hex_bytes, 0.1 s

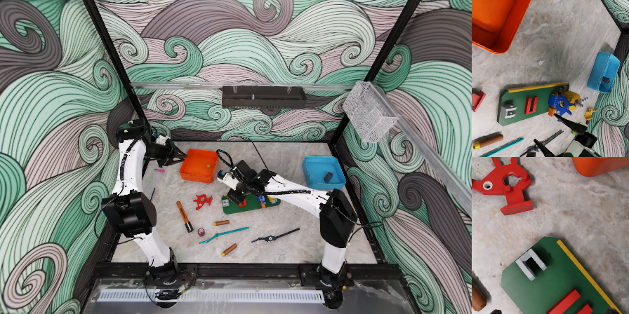R -9 753 435, -43 85 32, 48 -9 87, 67. L -214 611 514, 65 69 32, 62 -72 31, 20. Camera 887, 0 76 65, 100 -1 0

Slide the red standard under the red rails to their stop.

85B7F788483D7D47C247B800800800800800800C97
